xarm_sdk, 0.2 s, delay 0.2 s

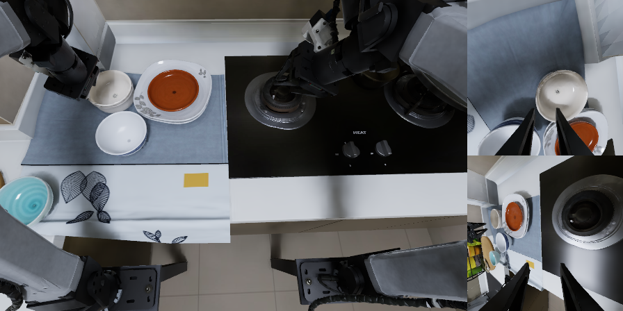R 379 -130 167, 32 49 -81, -2 -85 -52, 46. L 431 324 99, 27 21 -94, 92 -34 19, 32. Camera 61 -1 543, 39 -3 -92, -4 -100 2
right.set_servo_cartesian([378.8, -129.7, 167.4, -147.4, -15.3, -10.9])
right.set_gripper_position(417)
left.set_servo_cartesian([430.7, 323.5, 99.5, 168.6, -16.3, 73.1])
left.set_gripper_position(292)

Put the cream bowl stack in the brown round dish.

right.set_servo_cartesian([378.8, -129.6, 167.3, -147.4, -15.3, -10.9])
right.set_gripper_position(424)
left.set_servo_cartesian([427.2, 319.4, 86.3, 170.7, -14.5, 72.4])
left.set_gripper_position(282)
